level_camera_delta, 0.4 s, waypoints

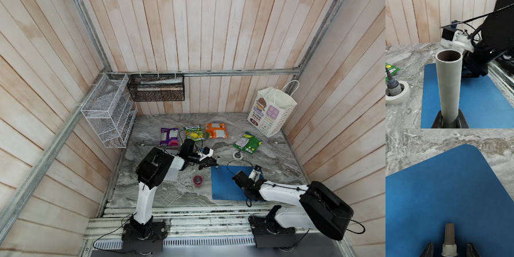R 312 889 342, 32 77 55, 87 -1 -49, 34. L 115 792 414, 97 11 -23, -23 -1 -97, 13. Camera 905, -1 76 64, 100 2 0

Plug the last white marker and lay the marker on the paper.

R500501499500500500466 L500500500500500500487
